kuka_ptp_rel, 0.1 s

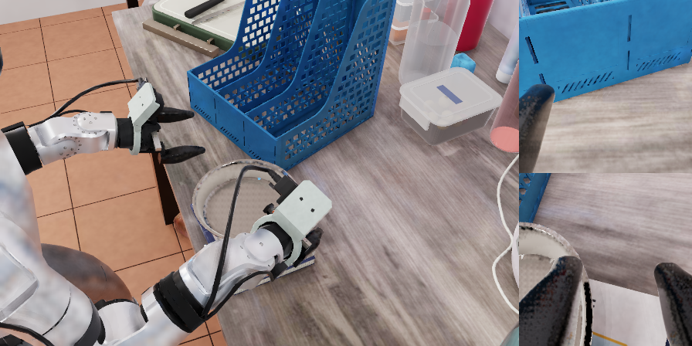R joints -26 -13 -7 -5 22 61 10, 387 -102 74, 80 37 -48, 26 -92 -29, 38. L joints 3 10 2 -9 -5 15 -15, 334 161 68, 94 -20 -27, -22 -97 -5, 78. Camera 68 -498 706, 36 59 -72, 86 -52 0

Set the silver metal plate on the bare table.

R: PTP_REL {A1 -0.89, A2 -0.33, A3 -0.10, A4 0.45, A5 0.50, A6 1.53, A7 0.40}
R: GRIP(34.3)
